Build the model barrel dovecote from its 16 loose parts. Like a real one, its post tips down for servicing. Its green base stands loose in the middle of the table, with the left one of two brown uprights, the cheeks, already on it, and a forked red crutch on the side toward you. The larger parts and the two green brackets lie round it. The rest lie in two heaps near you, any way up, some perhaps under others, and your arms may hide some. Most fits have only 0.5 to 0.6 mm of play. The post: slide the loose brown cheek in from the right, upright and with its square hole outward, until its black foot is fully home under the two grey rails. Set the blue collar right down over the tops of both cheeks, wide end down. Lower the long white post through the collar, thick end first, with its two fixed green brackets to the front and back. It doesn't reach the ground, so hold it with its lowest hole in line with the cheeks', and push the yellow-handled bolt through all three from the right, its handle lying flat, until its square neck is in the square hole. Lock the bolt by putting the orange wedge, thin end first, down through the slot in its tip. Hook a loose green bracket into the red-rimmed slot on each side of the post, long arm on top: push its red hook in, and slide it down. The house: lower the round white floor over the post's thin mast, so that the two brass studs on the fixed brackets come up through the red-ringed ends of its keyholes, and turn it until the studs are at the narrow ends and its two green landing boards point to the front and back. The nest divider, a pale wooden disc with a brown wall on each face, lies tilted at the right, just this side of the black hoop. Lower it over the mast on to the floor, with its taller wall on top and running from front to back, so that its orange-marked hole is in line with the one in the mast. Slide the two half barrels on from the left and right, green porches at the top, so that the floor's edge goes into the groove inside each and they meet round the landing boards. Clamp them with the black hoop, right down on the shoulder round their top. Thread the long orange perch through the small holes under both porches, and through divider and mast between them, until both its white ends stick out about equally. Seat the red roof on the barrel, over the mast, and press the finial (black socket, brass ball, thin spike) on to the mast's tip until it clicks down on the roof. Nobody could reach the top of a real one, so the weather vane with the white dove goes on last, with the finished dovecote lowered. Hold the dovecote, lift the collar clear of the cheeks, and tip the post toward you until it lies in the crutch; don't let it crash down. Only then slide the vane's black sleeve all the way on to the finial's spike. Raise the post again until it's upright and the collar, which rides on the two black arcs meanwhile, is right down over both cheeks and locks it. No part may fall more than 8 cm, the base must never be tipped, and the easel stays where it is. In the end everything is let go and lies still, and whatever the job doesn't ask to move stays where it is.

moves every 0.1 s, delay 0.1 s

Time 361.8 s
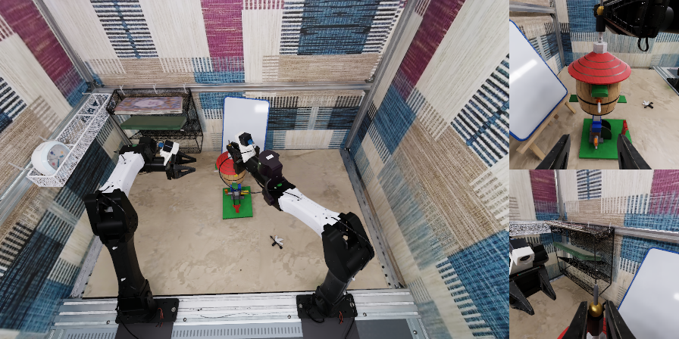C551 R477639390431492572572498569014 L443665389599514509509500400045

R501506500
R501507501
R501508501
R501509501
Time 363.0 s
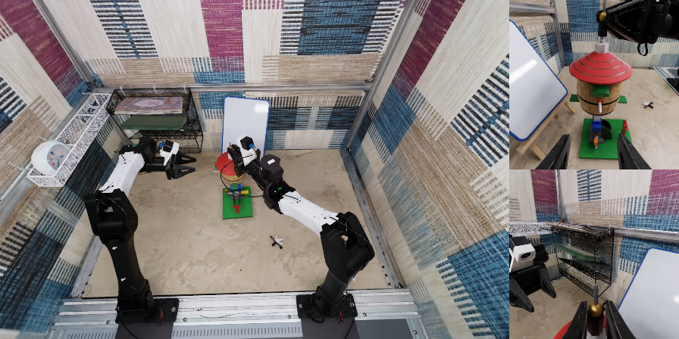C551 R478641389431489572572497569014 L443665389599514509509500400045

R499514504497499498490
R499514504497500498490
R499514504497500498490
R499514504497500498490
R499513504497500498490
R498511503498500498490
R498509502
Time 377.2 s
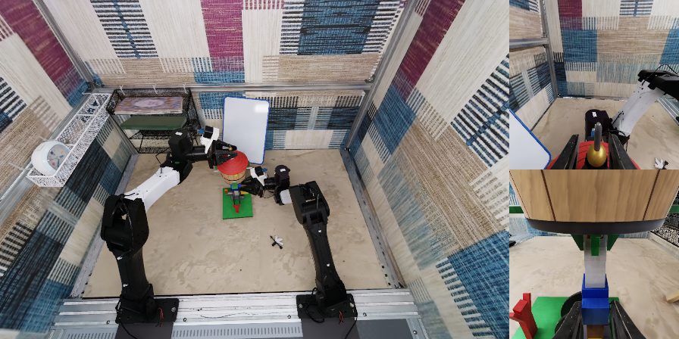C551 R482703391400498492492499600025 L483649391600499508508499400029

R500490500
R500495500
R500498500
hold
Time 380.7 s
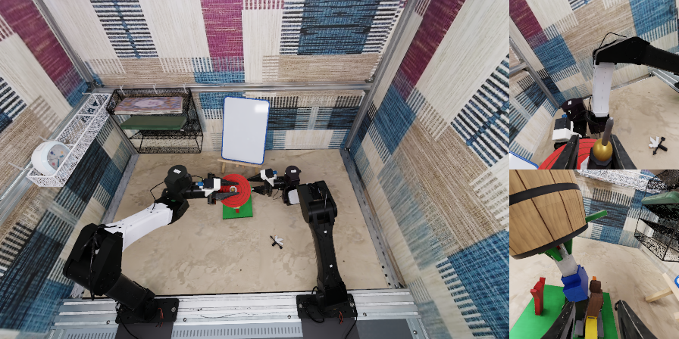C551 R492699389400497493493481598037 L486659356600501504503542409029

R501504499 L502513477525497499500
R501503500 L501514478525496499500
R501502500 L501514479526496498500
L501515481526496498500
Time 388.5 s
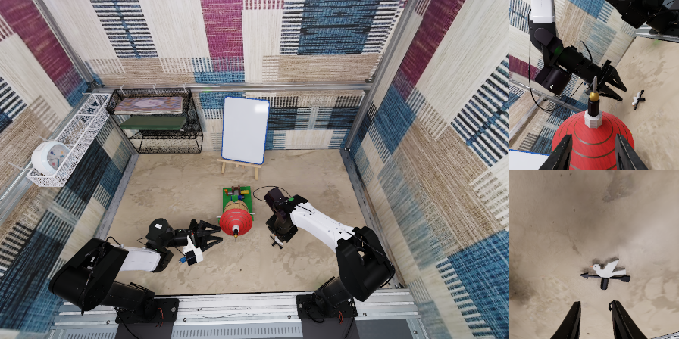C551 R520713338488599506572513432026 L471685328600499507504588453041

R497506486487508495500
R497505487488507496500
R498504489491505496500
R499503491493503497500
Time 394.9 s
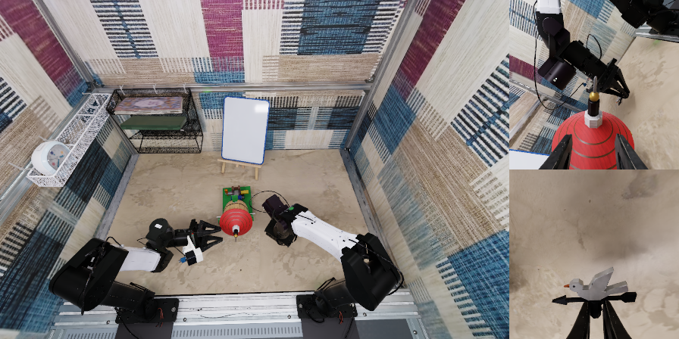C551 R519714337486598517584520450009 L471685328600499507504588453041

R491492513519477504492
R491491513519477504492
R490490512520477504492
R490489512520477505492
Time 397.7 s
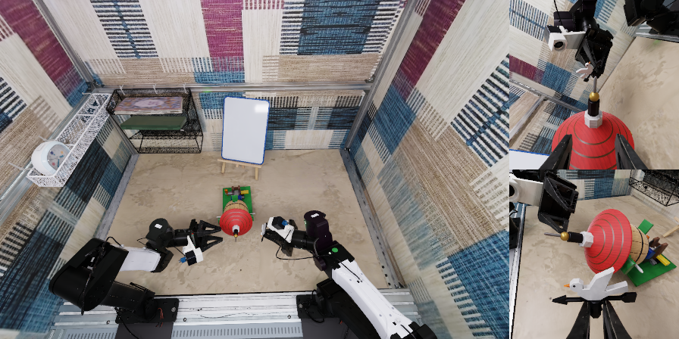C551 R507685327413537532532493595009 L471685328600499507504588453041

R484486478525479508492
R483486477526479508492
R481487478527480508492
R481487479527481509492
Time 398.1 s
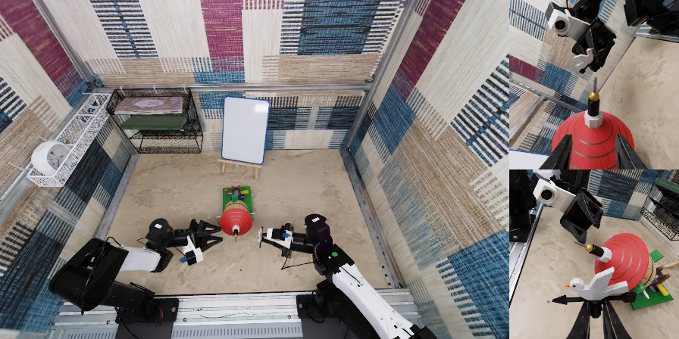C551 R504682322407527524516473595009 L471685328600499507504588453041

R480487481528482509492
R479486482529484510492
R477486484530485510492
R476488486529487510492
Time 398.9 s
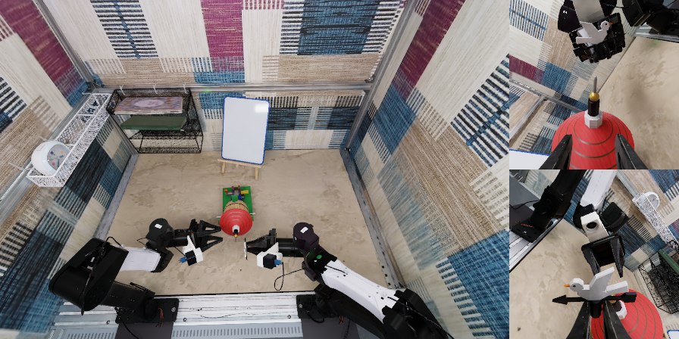C551 R490680314401510505497432573009 L471685328600499507504588453041

R485487492525493511492
R488488492522494510492
R490490495519495509492
R491492498516495508492
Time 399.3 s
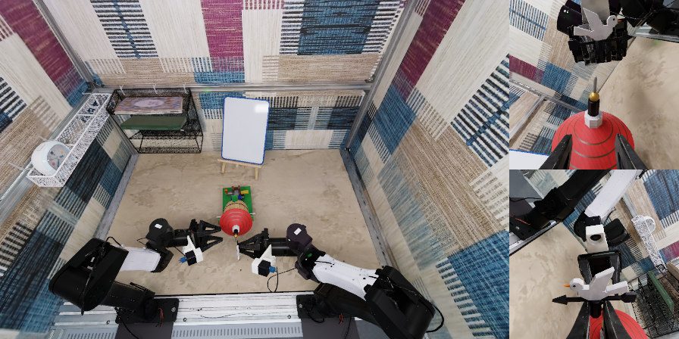C551 R485679313400504500497418558009 L471685328600499507504588453041

R494494501512496507492
R496493502510496506492
R498489501508496506492
R499489500506496505492
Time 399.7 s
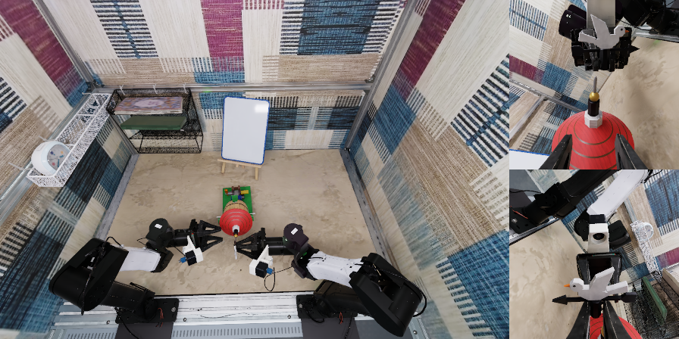C551 R483681314400503499497414551009 L471685328600499507504588453041

R499492502505497505492
R499495503504497504492
R499496501503497504492
R499492499504497504492
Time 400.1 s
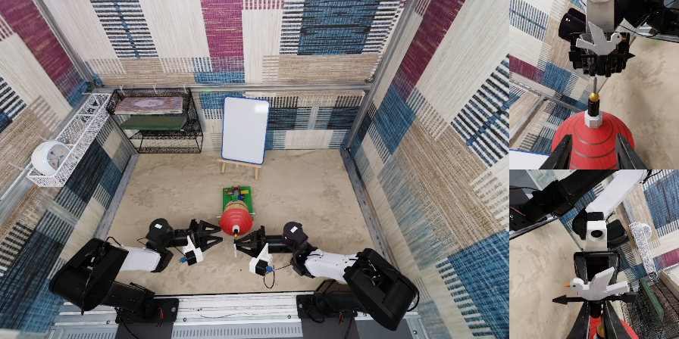C551 R483681316400502498498413549009 L471685328600499507504588453041

R500492498503497504492
R500493498503497503492
R500494498502498503492
R500494498502498503492
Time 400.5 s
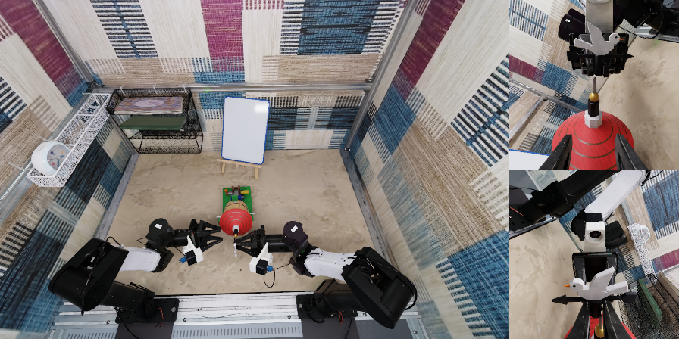C551 R483680316400501498498412548009 L471685328600499507504588453041

R500495498502498502492
R500496498
R500498498
hold
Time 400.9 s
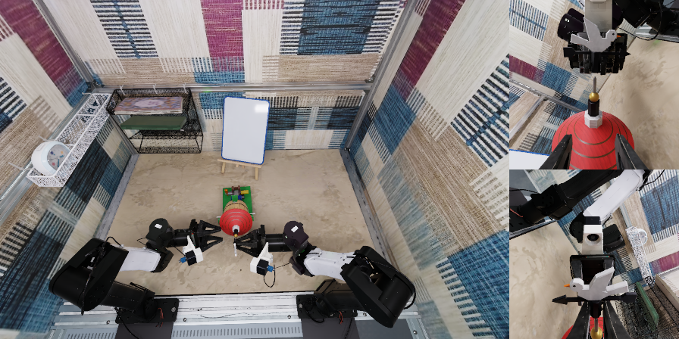C551 R483679316400499496499411546009 L471685328600499507504588453041

hold
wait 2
R500502502
R500504504
R500505506
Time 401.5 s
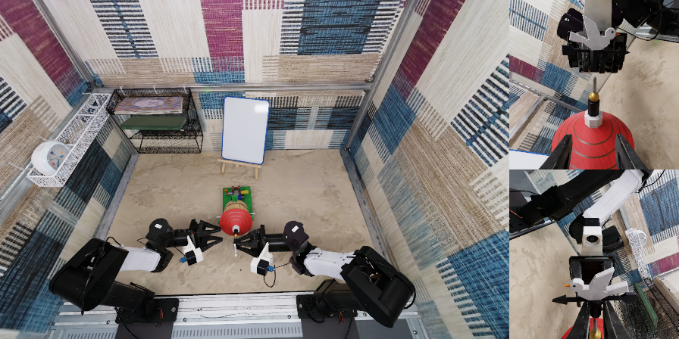C551 R483679316400498496499411546009 L471685328600499507504588453041

R500504507
R499501506
R499501506
R499502506
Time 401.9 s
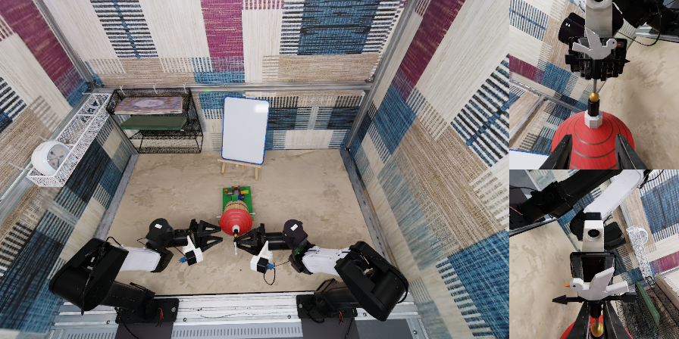C551 R483680318400499496499411546009 L471685328600499507504588453041

R500503507
R500503504
R500502502
hold
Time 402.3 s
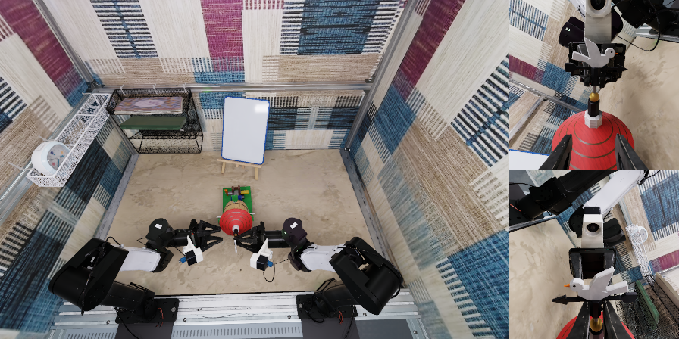C551 R483681319400499496499411546009 L471685328600499507504588453041

hold
hold
hold
R500502503
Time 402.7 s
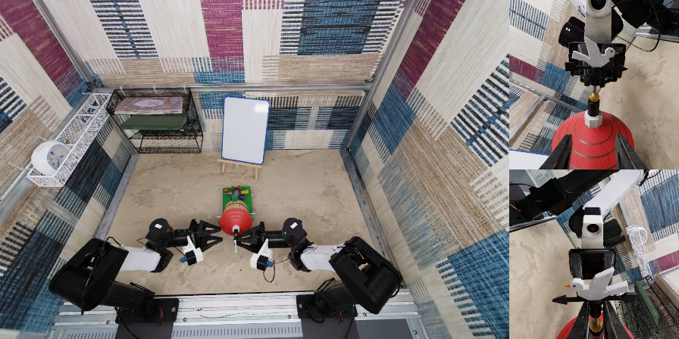C551 R482681319400498496500411546009 L471685328600499507504588453041

R499502504
R499503506500501499492
R499503505
R500504507500502499492
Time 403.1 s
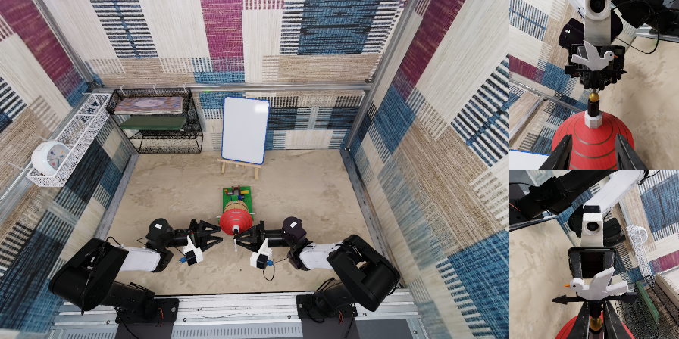C551 R482681320400498495499411546009 L471685328600499507504588453041

R500505508500503499492
R500505508500504499492
R500505508500504498492
R500505508499504498492
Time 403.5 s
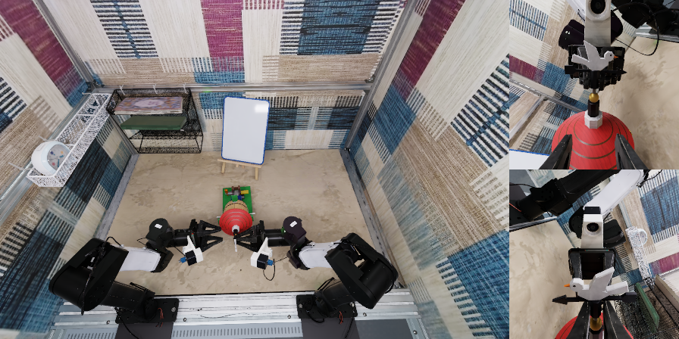C551 R482681320400498494499411545009 L471685328600499507504588453042

R500505508499504498492
R500505508499504498492
R500505508499504498492
R500505507499504498492
R500505507499504498492
R500505507499504498492
R500505507499504498492
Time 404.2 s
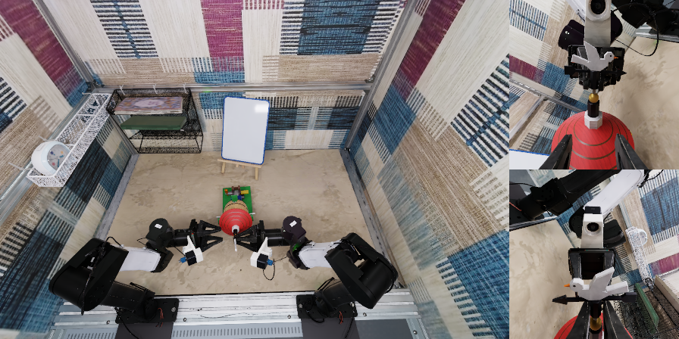C551 R482681320400498494499410544009 L471685328600499507504588453042

R500504506499504499492
R501504506498504499492
R501503506498504499492
R501504505498503499492
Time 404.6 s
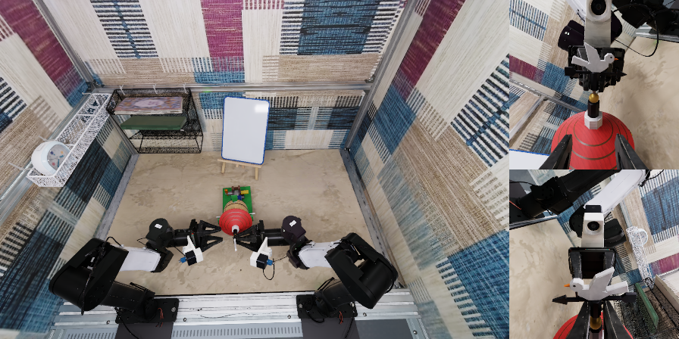C551 R482682321400499496499410544009 L471685328600499507504588453042

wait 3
R500501501
R499500500
R499500500500500500522
R500500500500500500522
R500500499500499500517
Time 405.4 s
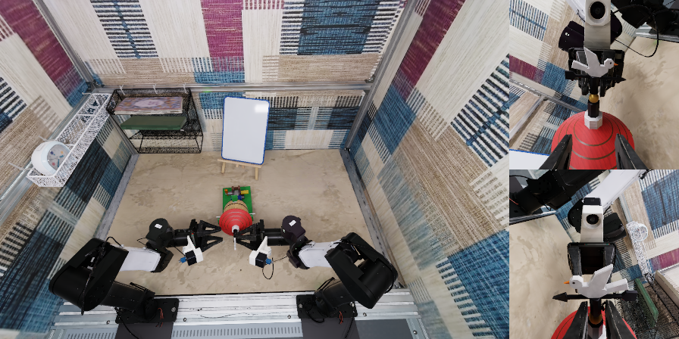C551 R482683324400500500500411546021 L471685328600499507504588453042

R498492487503493502500
R497489481504490504500
R497488482505490504500
R500488484505490504500
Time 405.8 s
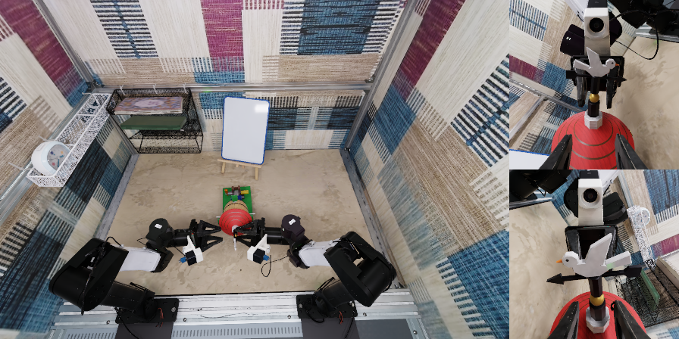C551 R483685327400503506501412548030 L471685328600499507504588453042

R503490485504491503500
R507492488503493502500
R511494490502495502500
R519497491502495501500 L511500501
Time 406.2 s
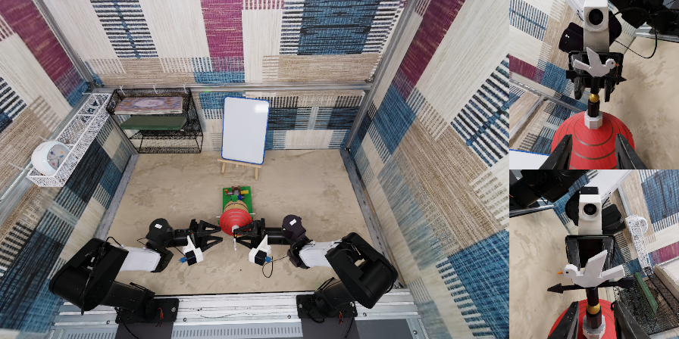C551 R483683325400500502501411546030 L471685328600499507504588453042

R525501491500495500500 L522500502
R533502490500494500500 L527500503
R535503489500493499500 L524500506
R533505487499492499500 L517499508
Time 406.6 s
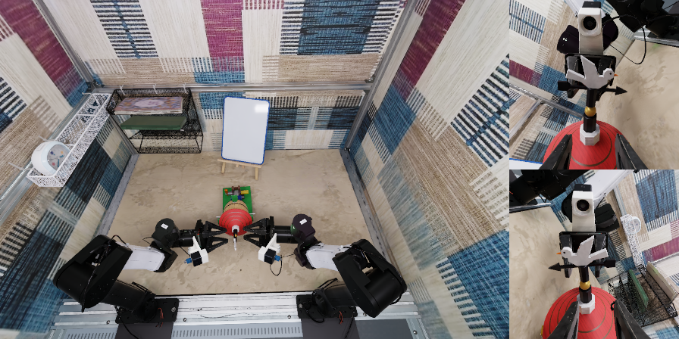C551 R491681326400499504503410544030 L476685327600499505503588452042

R525504485498492499500 L513499507
R514506484498492499500 L515499506
R506506485497492499500 L516501505
R502506487497493499500 L517501504
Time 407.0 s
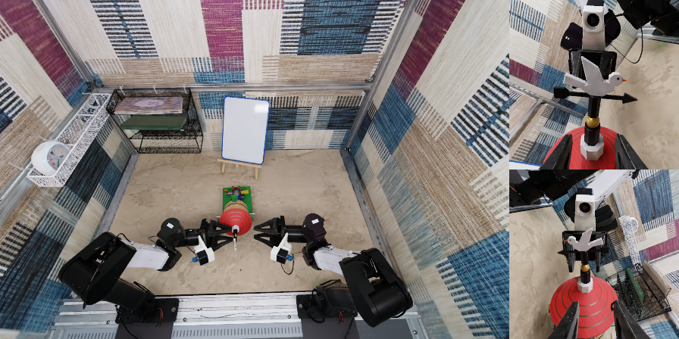C551 R499681326400498502502410543030 L481685328600499506504588452042

R502506489497495499500 L515501505
R502506491497496499500 L510500504
R502506492497496499500 L509501504
R502504493498497499500 L510501503
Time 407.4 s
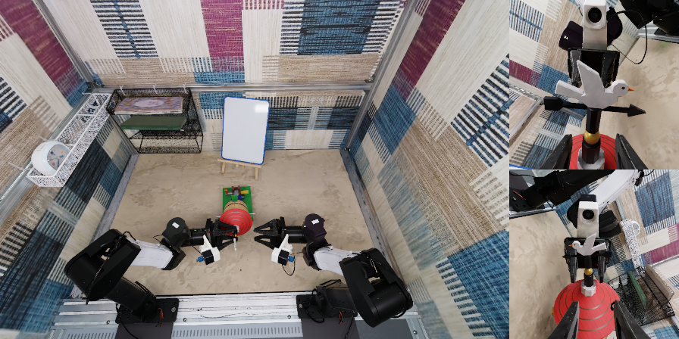C551 R499681324400499499501410543030 L484685329600499507504588452042

R501503496 L512501503
R501502497 L513500503
L510500503
L507501503501500500486
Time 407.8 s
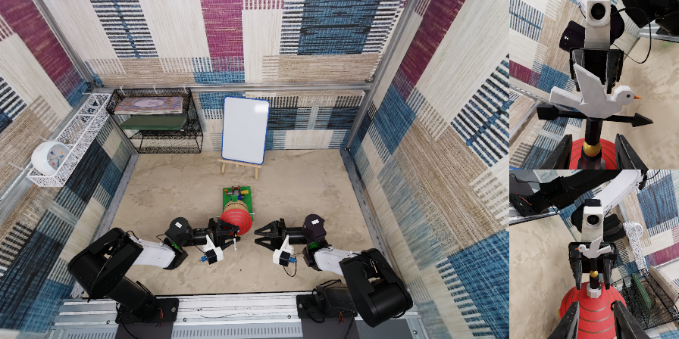C551 R499682323400499497499411545030 L486685329600499507504588452042

L504502503501500501486
L504502502501501501492
L504500502
L504499502
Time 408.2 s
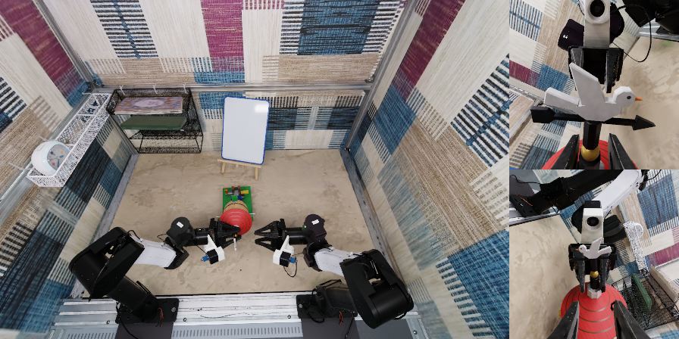C551 R499682322400499496499411545030 L487685329600500507504588452029

L503501501
L502502499
L501502499
hold
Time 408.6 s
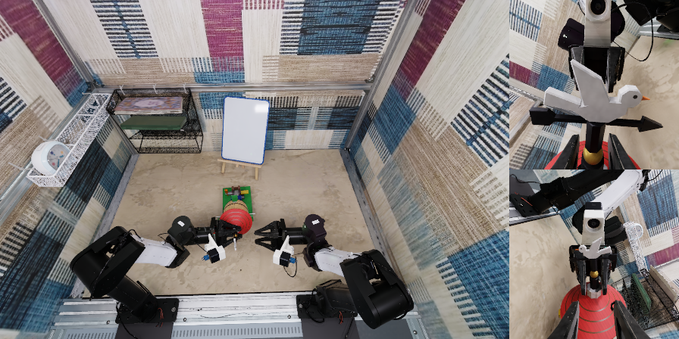C551 R499682322400499497499411545030 L488685330600500507503588453028

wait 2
L500497502499500499500
L500494504497499499500
L499492506496499499500
L498490507494500499500
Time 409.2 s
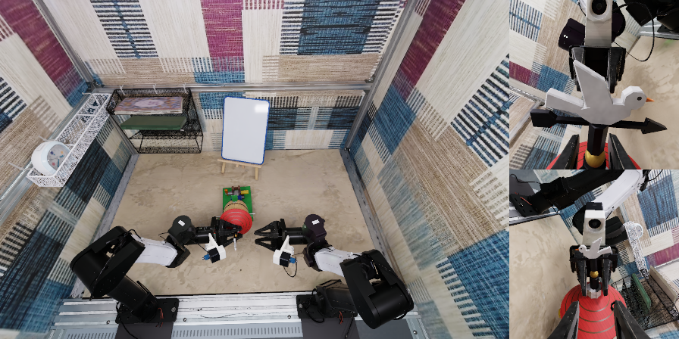C551 R499682322400499497499410545030 L488685330600500507503588453028

L498485509493500499500
L497480511492500498500
L496471517488499498500
L495463524484499497500
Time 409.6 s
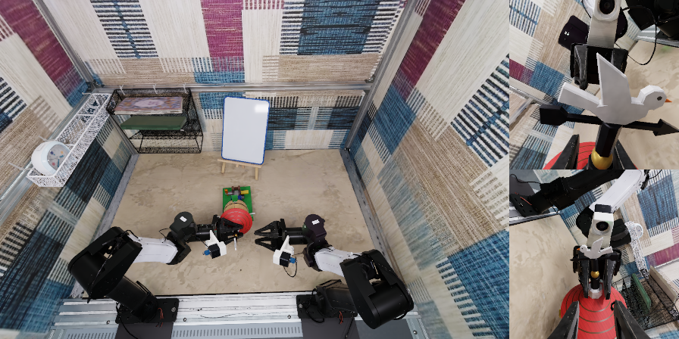C551 R499682322400499497499410545030 L489684331600502504500583444028

L493454531484497496500
L493453534484497496500
L492458534483496497500
L492462534481496497500
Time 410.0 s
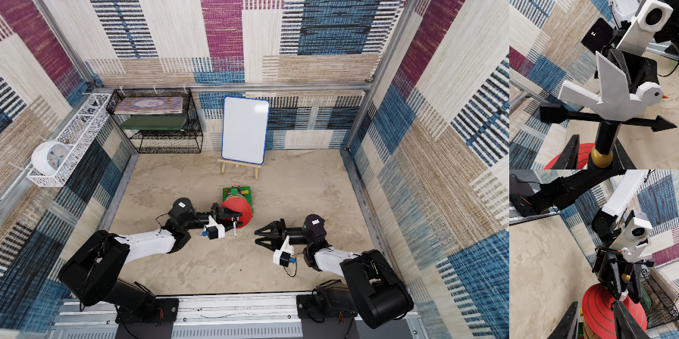C551 R499682322400499497499410545030 L489674339600501502501573432028

L491465536481496497500
L490466537481496497500
L491469538481497498500
L492473537480498498500
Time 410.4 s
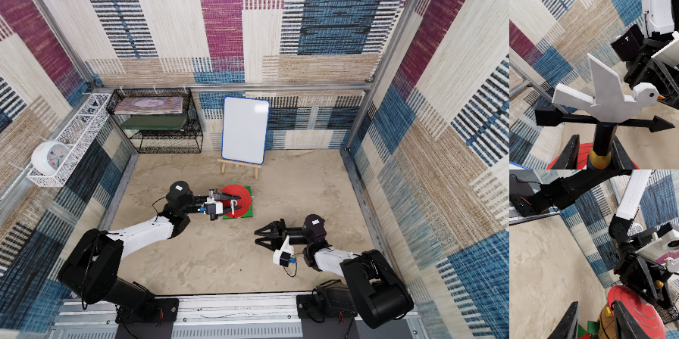C551 R499682322400499497499410545030 L488663349600500504504560420028

L493476538479498498500
L493478538479499498500
L492480539479499498500
L491482539479499498500
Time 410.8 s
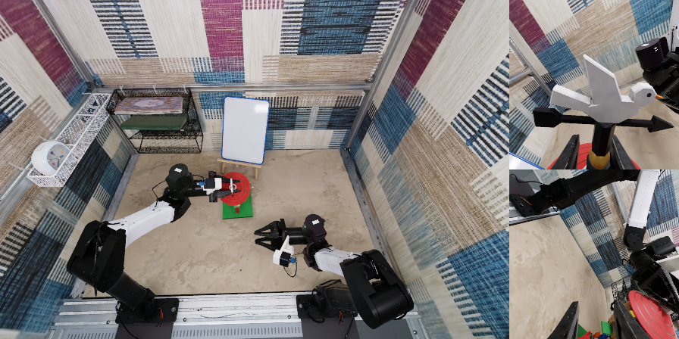C551 R499682322400499497499410545030 L487656361600499505505544410028

L491484539480498499500
L491486540480498499500
L492489539481499499500
L492491536482499498500
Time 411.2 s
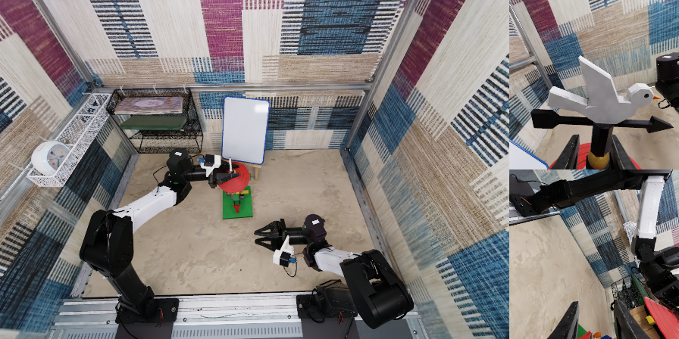C551 R499682322400499497499410545030 L486651373600499506506527404028

L493494524487499499500
L493496520487500499500
L494497518488500499500
L494497517491500499500
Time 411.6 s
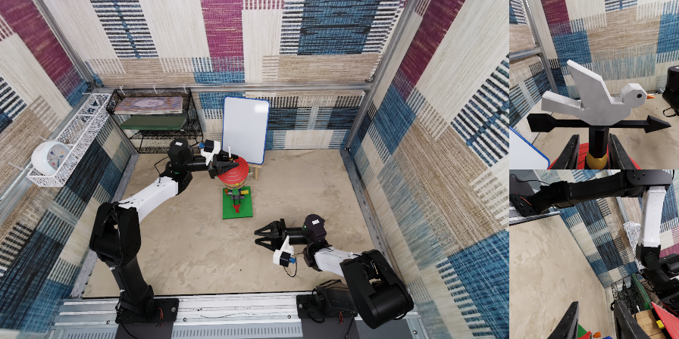C551 R499682322400499497499410545030 L485650382600499507507514401028

L493498516492499499500
L494499514493500499500
L494499513494500500500
L494499512494500500500
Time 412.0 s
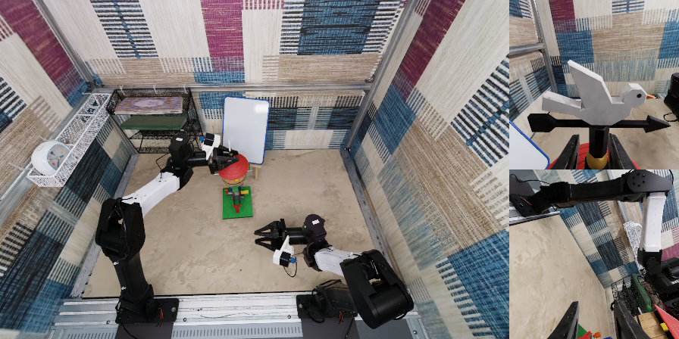C551 R499682322400499497499410545030 L485649386600498507507507401028

L494500511494500500500
L494500510495500500500
L494501510495500499500
L494501510495500499500
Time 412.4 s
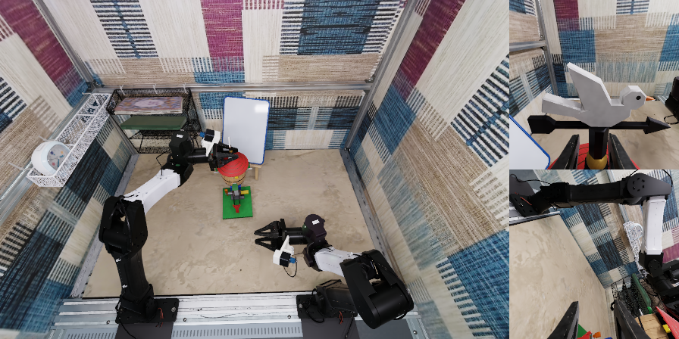C551 R499682322400499497499410545030 L484649389600499507507502400028

L495501508496500500500
L495499505
L496498502
L496499501
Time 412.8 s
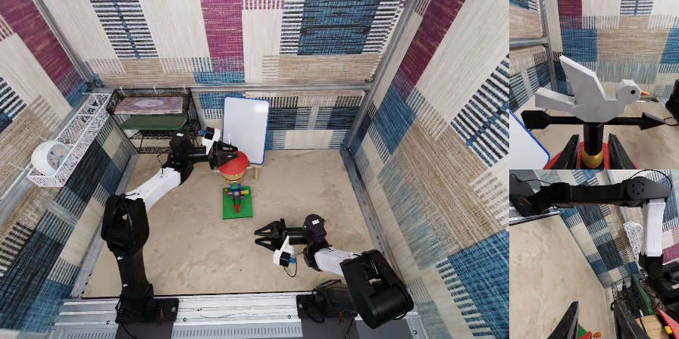C551 R499682322400499497499410545030 L484650391600499508508499400028

L495499501
L496498501
L496498501
L497498501
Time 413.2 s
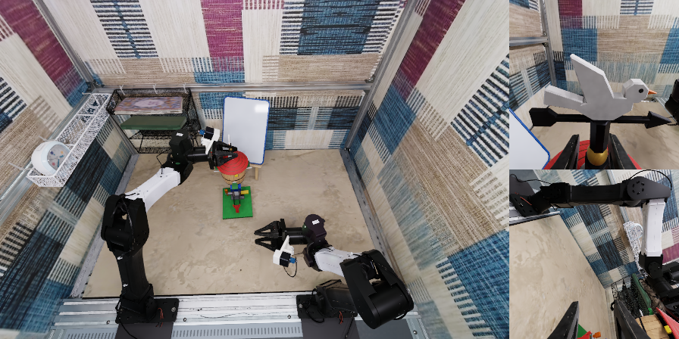C551 R499682322400499497499410545030 L484650391600499508508498400028

hold
hold
hold
hold
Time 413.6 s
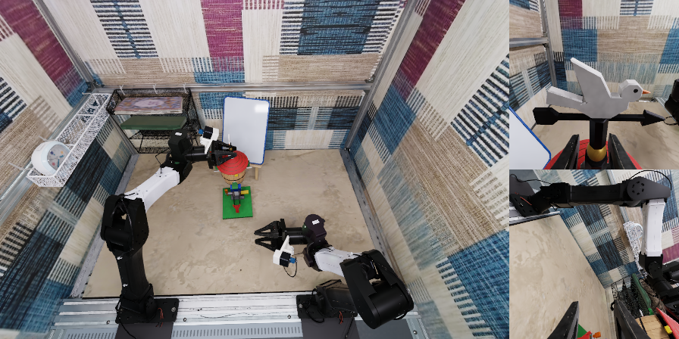C551 R499682322400499497499410545030 L483649391600499508508498400028

L500500500500500500517
L500500500500500500517
L500500500500500500509
hold
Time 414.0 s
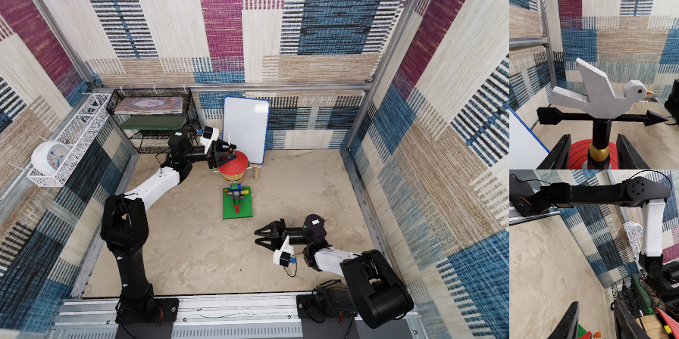C551 R499682322400499497499410545030 L483649391600499507507498400044

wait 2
L491500500
L482501499
L476501498
L477501496
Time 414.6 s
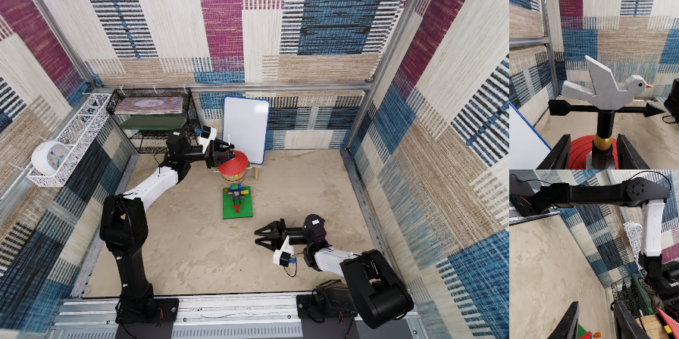C551 R499682322400499497499410545030 L480649392600499508508498400044

L482499492
L490495490
L492492489503501499500
L492489489504501499500
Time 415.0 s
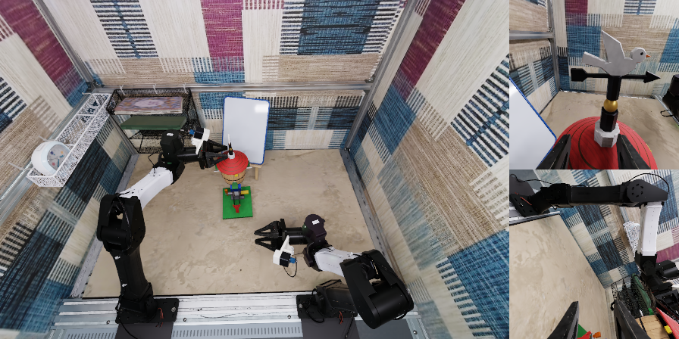C551 R499682322400499497499410545030 L474652393600500509509495401044

L490488489504501499500
L489488490504501499500
L489489490504501499500
L490490489504501499500
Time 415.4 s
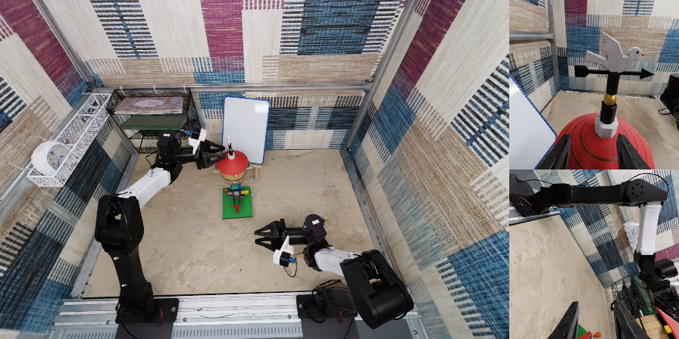C551 R499682322400499497499410545030 L471652393600499508508495400044

L494490489504501500500
L496489490504501500500
L499489490504500500500
L499490491503500500500
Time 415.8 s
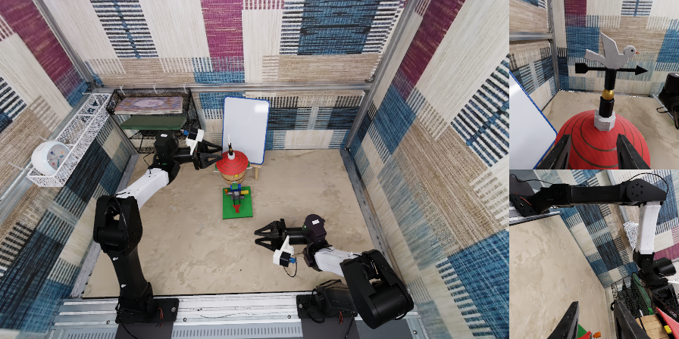C551 R499682322400499497499410545030 L470652393600499508508495400044

L499490492503500500500
L499491492
L499493493
L500497496
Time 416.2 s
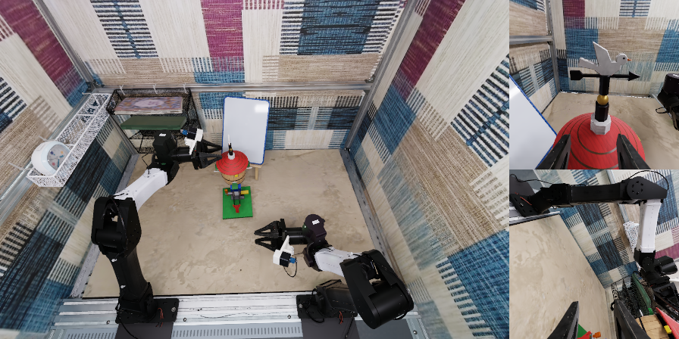C551 R499682322400499497499410545030 L469650391600499508508497400044

hold
L500503500
L500503500
L500502501
